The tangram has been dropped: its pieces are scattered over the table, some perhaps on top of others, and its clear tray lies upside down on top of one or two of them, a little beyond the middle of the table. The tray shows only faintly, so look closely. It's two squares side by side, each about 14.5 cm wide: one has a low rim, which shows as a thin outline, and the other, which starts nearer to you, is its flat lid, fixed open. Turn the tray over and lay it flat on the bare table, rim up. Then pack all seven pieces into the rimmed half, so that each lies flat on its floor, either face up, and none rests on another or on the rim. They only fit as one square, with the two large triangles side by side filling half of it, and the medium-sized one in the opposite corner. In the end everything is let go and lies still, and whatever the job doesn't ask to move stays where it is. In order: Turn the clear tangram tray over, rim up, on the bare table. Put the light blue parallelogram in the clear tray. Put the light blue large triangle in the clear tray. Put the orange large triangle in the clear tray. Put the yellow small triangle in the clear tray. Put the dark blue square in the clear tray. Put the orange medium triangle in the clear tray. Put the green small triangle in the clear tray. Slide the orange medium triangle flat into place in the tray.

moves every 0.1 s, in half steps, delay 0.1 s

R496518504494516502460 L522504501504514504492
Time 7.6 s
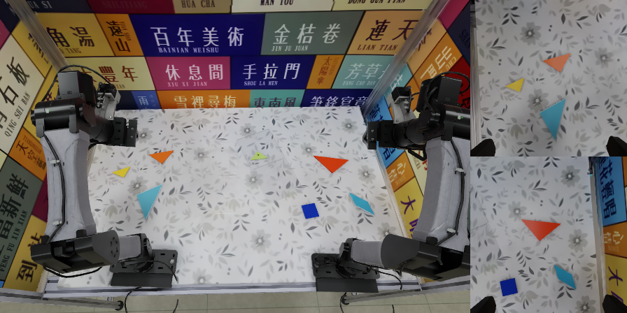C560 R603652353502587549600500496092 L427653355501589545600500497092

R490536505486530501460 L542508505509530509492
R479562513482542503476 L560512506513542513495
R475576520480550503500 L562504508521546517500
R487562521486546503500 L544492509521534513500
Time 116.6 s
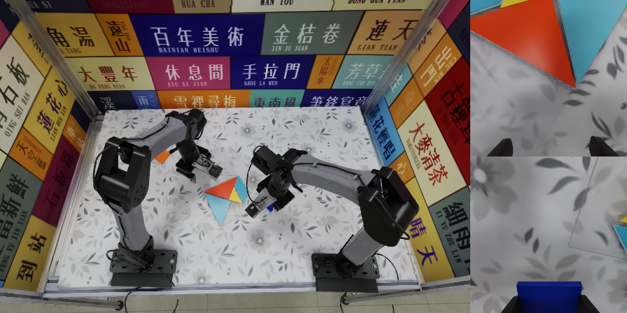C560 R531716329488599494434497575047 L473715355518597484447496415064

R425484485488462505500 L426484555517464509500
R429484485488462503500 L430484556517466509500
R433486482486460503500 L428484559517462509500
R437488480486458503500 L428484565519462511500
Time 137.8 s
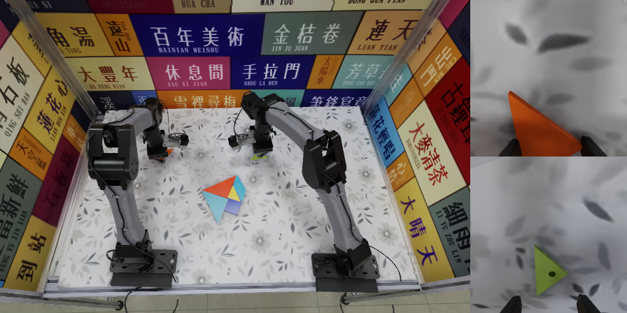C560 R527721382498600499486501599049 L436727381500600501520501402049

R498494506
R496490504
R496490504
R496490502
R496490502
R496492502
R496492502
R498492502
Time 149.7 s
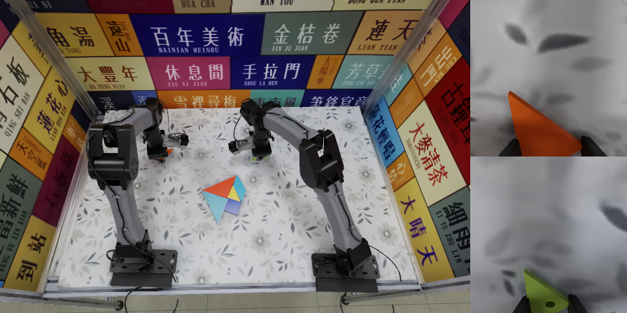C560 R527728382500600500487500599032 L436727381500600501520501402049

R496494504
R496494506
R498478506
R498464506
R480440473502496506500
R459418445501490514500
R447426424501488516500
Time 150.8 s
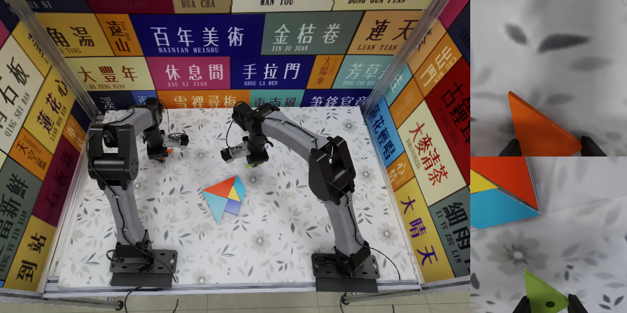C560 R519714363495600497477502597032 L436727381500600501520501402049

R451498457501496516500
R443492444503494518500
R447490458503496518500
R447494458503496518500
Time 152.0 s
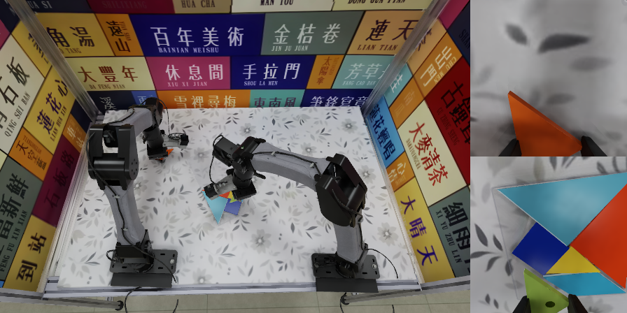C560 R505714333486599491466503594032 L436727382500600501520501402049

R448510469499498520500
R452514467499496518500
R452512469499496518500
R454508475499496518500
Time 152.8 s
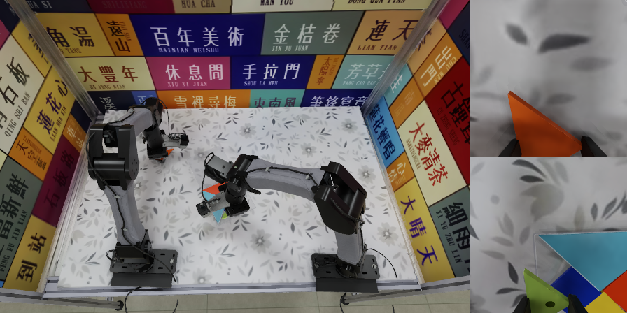C560 R499717321481597488461504592032 L436727382500600501520501402049

R472514506501500512500
R473518508501500512500
R476520506501500510500
R476516506501500510500
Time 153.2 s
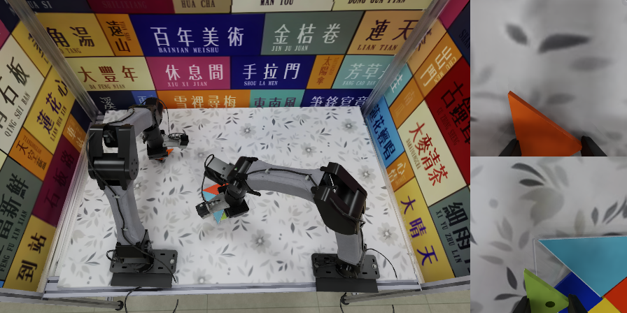C560 R498718321480597488461503592032 L436727382500600501520501402049

R476512506501500510500
R476510506501500510500
R478510507499500508500
R478510507499500508500
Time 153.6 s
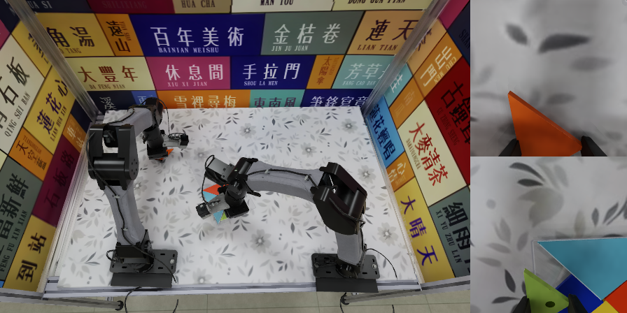C560 R498719321479597488461503592032 L436727382500600501520501402049

R478508507499500508500
R480508505499500508500
R486510505
R492510503
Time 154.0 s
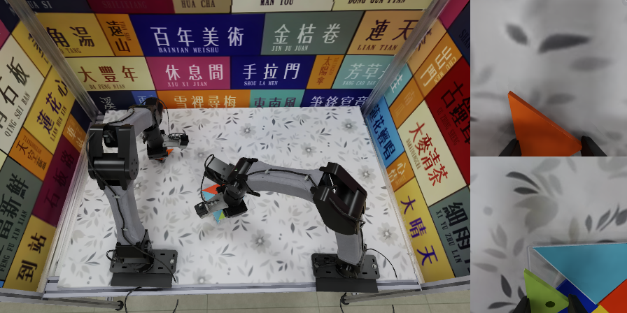C560 R496718322476596489461501592032 L436727382500600501520501402049

R498512502
R502512500
R504510500
R504506500
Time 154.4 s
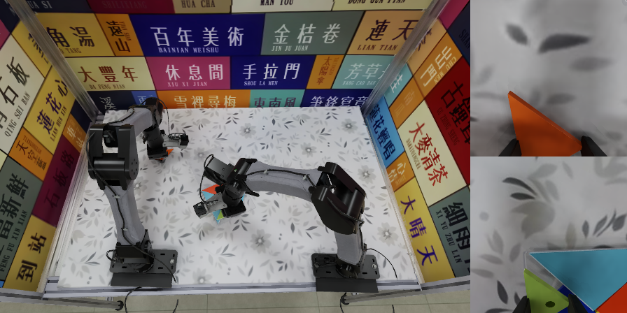C560 R495719322475596488460501592032 L436727382500600501520501402049

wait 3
R504508500
R504516500500498498500
R504520498
R502522498500494498500
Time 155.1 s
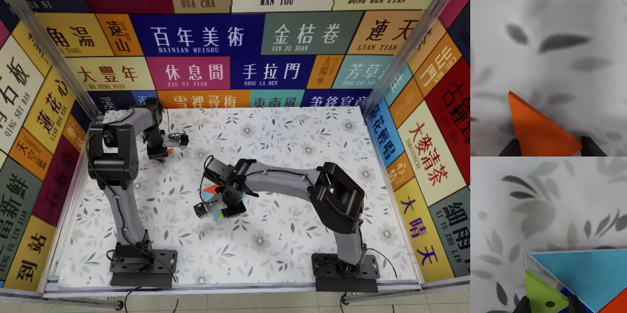C560 R495721322475596488460501592032 L436727382500600501520501402049

R502516500
R500512502
R500512500
R502512500
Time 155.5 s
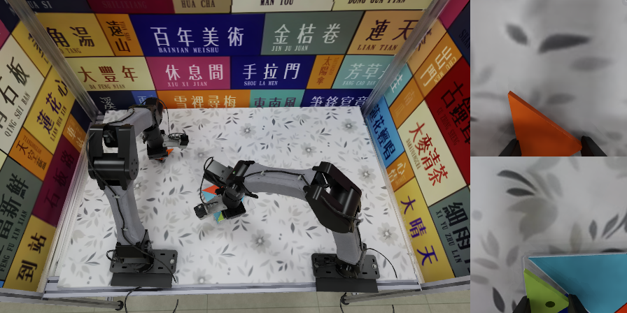C560 R495723322476596488460502592032 L436727382500600501520501402049

R502514498
R502512500
R502508500
R502504500
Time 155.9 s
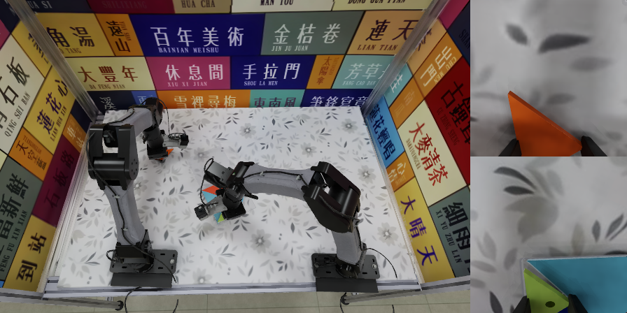C560 R495725322476596487461502592032 L436727382500600501520501402049

R506502498
R508502499
R510500499
R512498499
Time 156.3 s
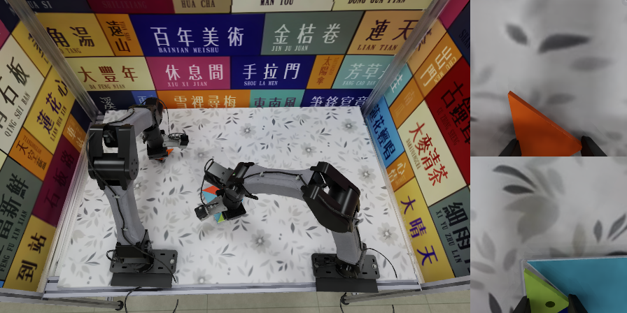C560 R495725322476596487460502592032 L436727382500600501520501402049

R514498499
R516498499
R516498499
R516498499
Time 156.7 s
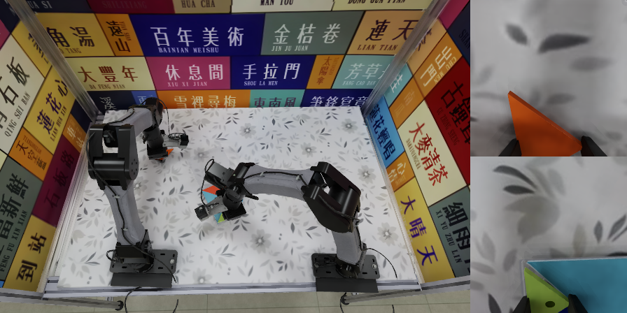C560 R495725322475596487460502592032 L436727382500600501520501402049

R514498499
R516498499
R514498501
R512498501
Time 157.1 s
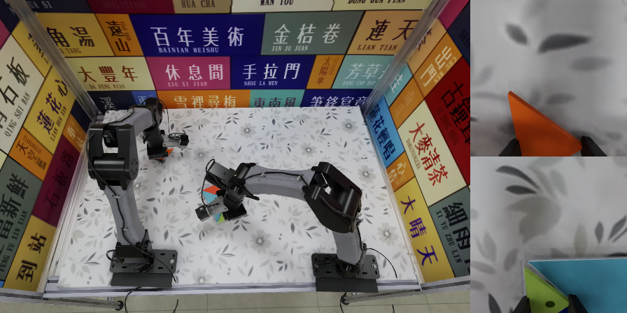C560 R496725321474596487458501591032 L436727382500600501520501402049

R512498501
R510498501
R510498501
R508498503
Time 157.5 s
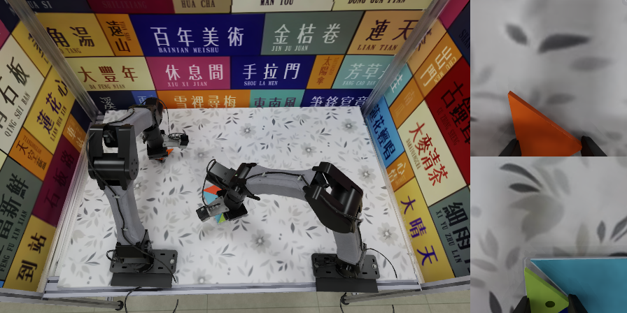C560 R496725321474596487457501591032 L436727382500600501520501402049

R508498501
R506498500
hold
hold
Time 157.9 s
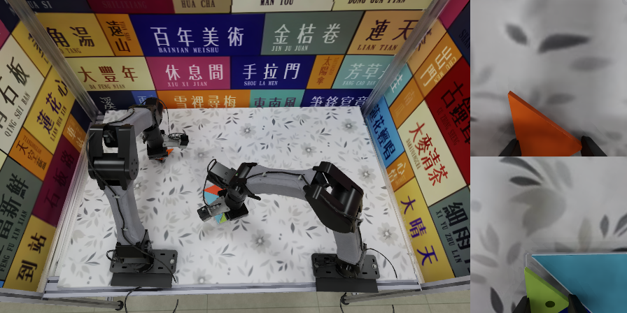C560 R497726321476596487458501591032 L436727382500600501520501402049

R498496500
R496496500
R496496500
R494496502
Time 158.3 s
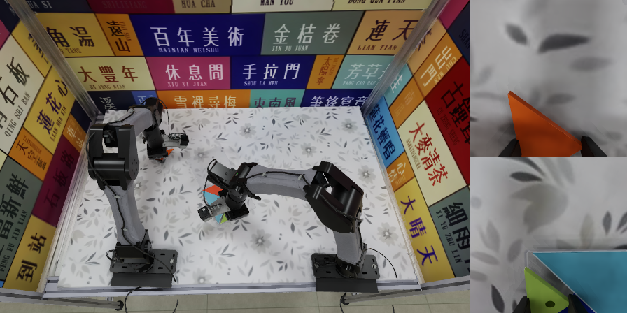C560 R498726321477596487458502591032 L436727382500600501520501402049

R494496500
R494496500
R494496502502500502514
R494496502502500502510
R494496500502500502506
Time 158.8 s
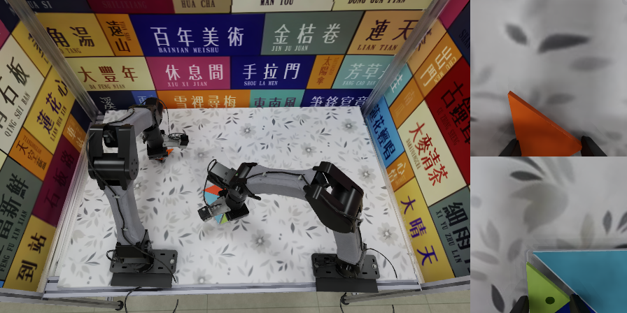C560 R498726322477596487458502591040 L436727382500600501520501402049

R494496500
R494496502
R494496502
R494496504
R494496504
R496496504
R496496502
R494496502
R496498502
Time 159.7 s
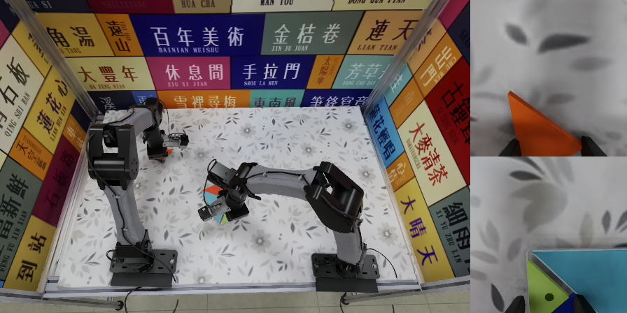C560 R498725322477596488458501591043 L436727381500600501520501402049

R496500504
R496500504
R496500502
hold
R498476502 L500484500
R498452502 L500468500
R520434505500506500540 L519454489500492502500
R546426507502510496540 L537442478500486502500
R568432504501512490531 L552434471502480502500
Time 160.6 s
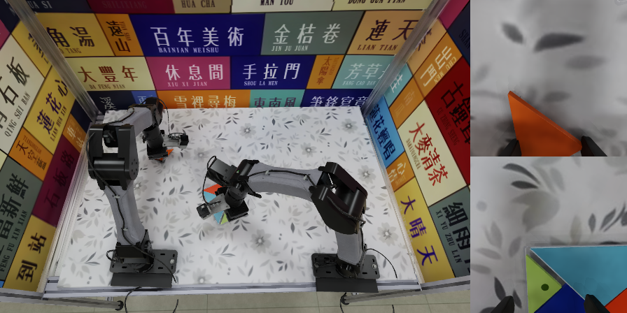C560 R497719322474596490458499591071 L436726380500600499522499402049

R588456508499514486510 L564432464504474504500
R604482505497516480506 L569440454502466506500
R614496499495516478500 L568454442498462506500
R588504496495510480500 L545468453497468508500
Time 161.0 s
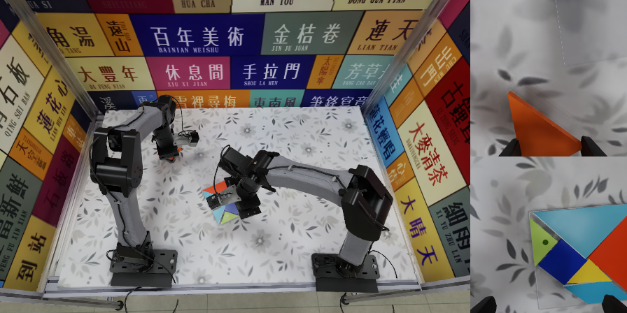C560 R509709325475597495466496594091 L450719375500600499532499405049

R584502497495510484500 L541470453499468508500
R586502500495508484500 L545470453501466508500
R604502501495510482500 L560466446501466508500
R584500497497506484500 L547468457502472506500
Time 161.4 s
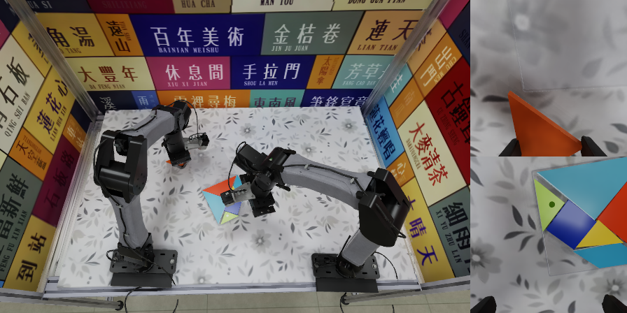C560 R520707327479598497473497596091 L459718368498600496543498410049

R584502495497504486500 L545470459502472506500
R589504494495502484500 L547474455501470508500
R602506497493504484500 L557474448501468508500
R582506495495502486500 L547472455502474506500
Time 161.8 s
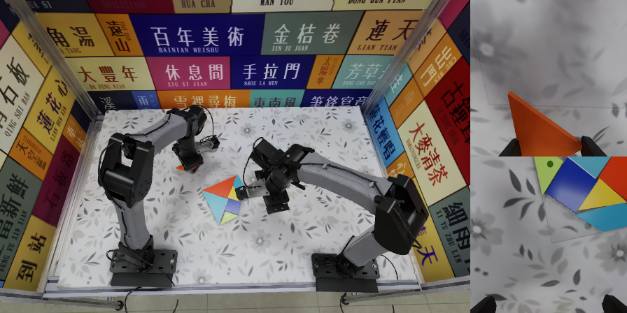C560 R531705329481598499479496598091 L470717363496600495553497415049

R583506491493500486500 L545472457504472506500
R587506492493500484500 L545472455502470506500
R601506494493504484500 L557474450502468506500
R583508489493500484500 L549474459504476504500
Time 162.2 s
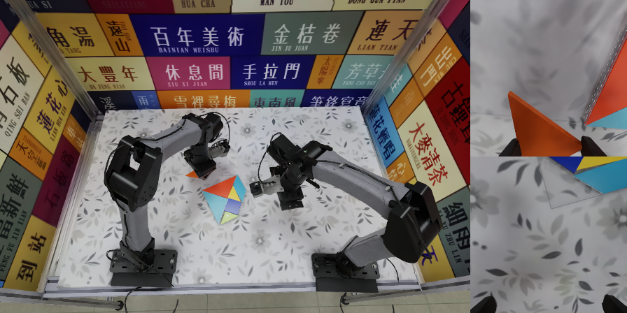C560 R543703332484599502484496599091 L479717356494600493561498421049

R581508485491500483500 L550474463504474502500
R585508487491500483500 L554474463504470502500
R601508488491504483500 L567474458502468500500
R581508485491502485500 L560476466502474500500
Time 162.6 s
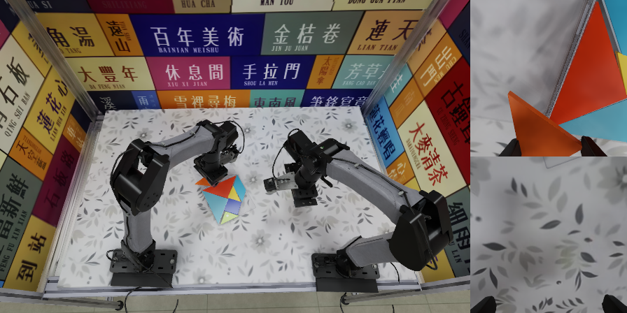C560 R554702334488599504489495599091 L488716349493599493568500427049

R577506483489502483500 L558482464500472500500
R581508483489504481500 L559490462498468502500
R595506486487508481500 L569494452496468504500
R577506483489504483500 L559494462496474504500
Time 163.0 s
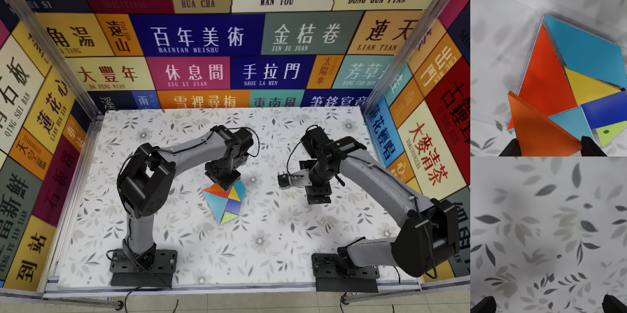C560 R566701336493600505496494600091 L498715343494600492576500435049

R548508477487498487500 L557494462496470504500
R522512473487494491500 L557496460496464504500
R514512473486494493500 L565498454496462504500
R512512475486494493500 L555498457496470502500
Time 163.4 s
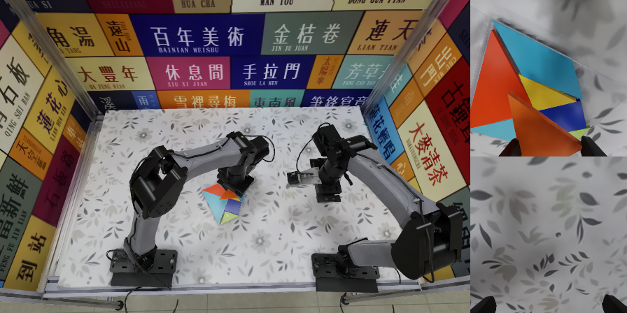C560 R570701336496600505498494600091 L508715337494599490583499445049

R512512475486494493500 L546500465496470502500
R512512475486494493500 L536502472496470504500
R509512479488496495500 L538502474498472504500
R507510482490498495500 L534502474498476504500
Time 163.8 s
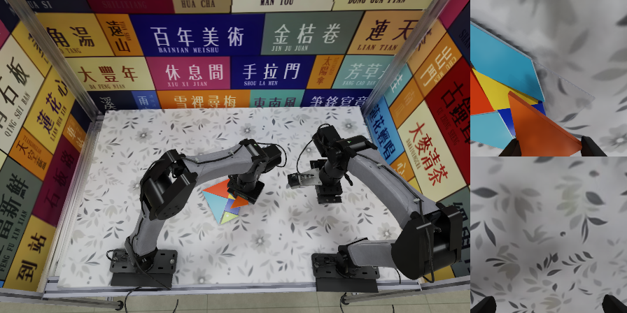C560 R571701335497600503496497600091 L514717333495599488589499454049

R505508490494498498500 L528500476498480502500
R502506496 L521498483498484502500
R500504500 L513502491500488502500
L510508497500492500500
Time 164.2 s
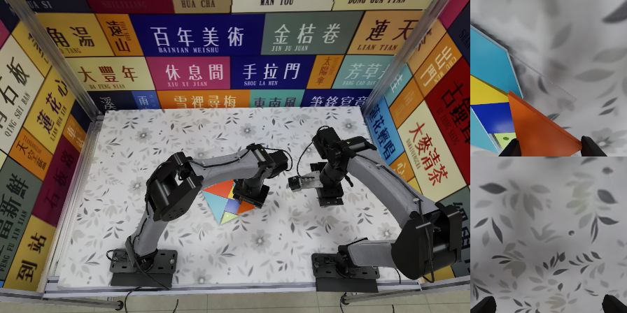C560 R571702333498600500495500600091 L517718330495599486592499462049

L506512498
L506516498
L506520498
L506518500
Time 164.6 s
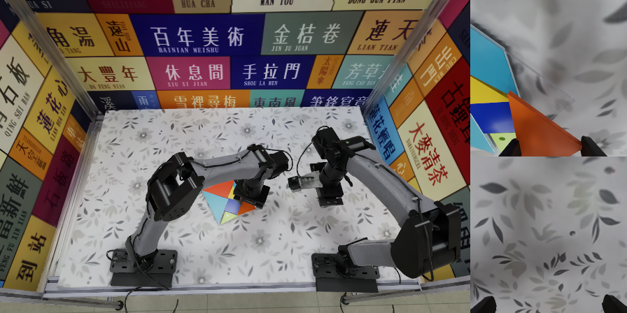C560 R571702333498600499495501600091 L518719329495599485593499464049

L508514501
L508510501
L508508501
L506508500
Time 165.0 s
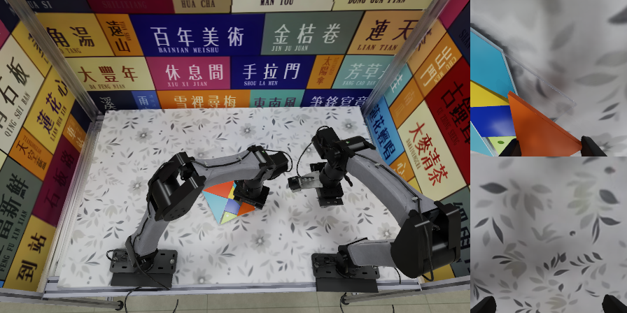C560 R571702333498600499495501600091 L518719329495599485593499464049

L506508500
L506508500
L504506500
L502504500
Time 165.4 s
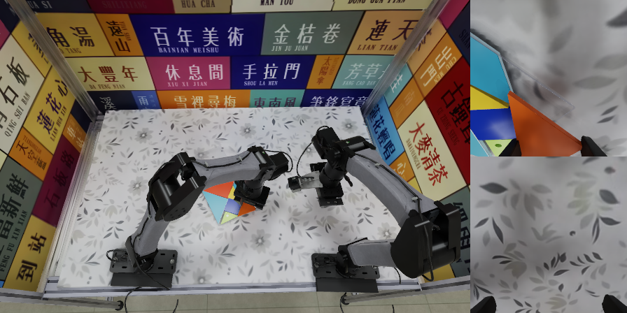C560 R571702333498600499495501600091 L518720329496599485593499464049

hold
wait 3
L500504500502500502500
L500510500
L500514500502498504500
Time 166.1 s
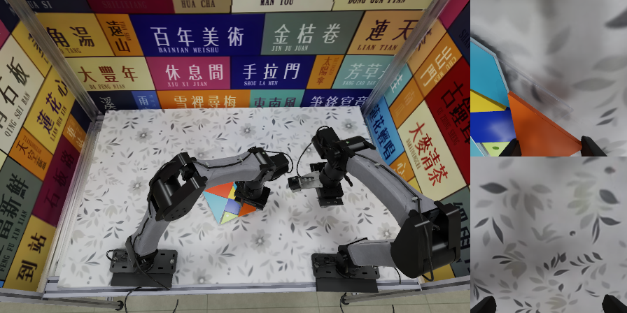C560 R571702333498600499495501600091 L519721329496599486594499465049

L498516500
L498514502
L498510504
L500508504
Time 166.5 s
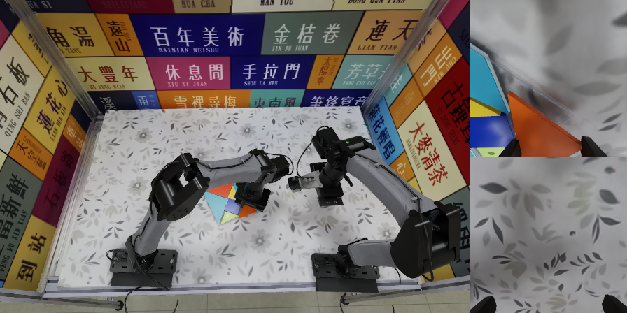C560 R571702333498600499495501600091 L519723328495599485594500465049

L500510504
L498512504
L498512504
L498508504
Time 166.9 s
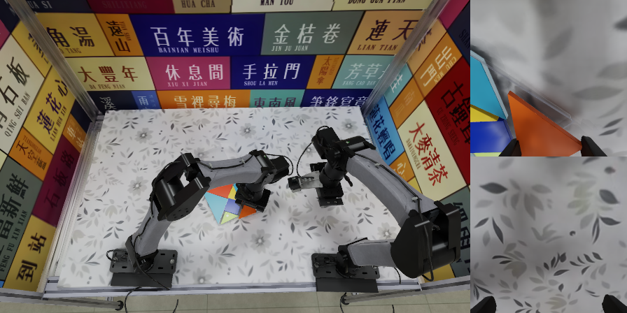C560 R571702333498600499495501600091 L519724328495599485594500466049

L498506506
L495504510
L493506514
L493506520
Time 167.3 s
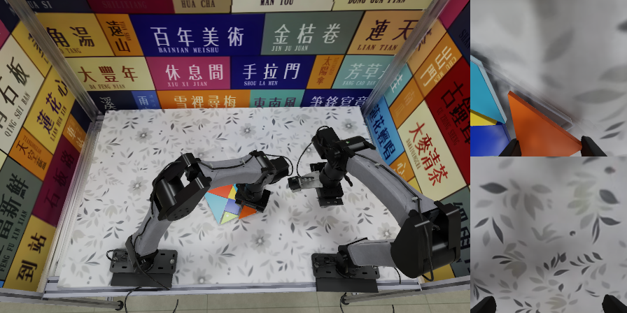C560 R571702333498600499495501600091 L519725328495599485594500465049

L490504525
L493504522
L492504528
L492504534
L492504536
L494500534
L494500528
